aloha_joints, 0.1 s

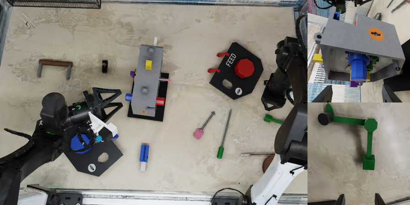R joints -12 120 95 -77 6 103, 338 -392 73, -23 -7 -97, -89 42 19, 38. L joints -14 83 23 46 49 85, 304 100 165, 44 -89 -15, -31 1 -95, 59. Camera 33 -11 1002, 30 0 -95, 3 -100 1
[-0.240, 1.454, 0.409, 0.804, 0.864, 1.490, 0.62, -0.212, 2.091, 1.661, -1.348, 0.111, 1.800, 0.40]

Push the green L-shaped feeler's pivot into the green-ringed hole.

[-0.240, 1.454, 0.409, 0.804, 0.864, 1.490, 0.63, -0.216, 2.127, 1.662, -1.408, 0.149, 1.814, 0.40]
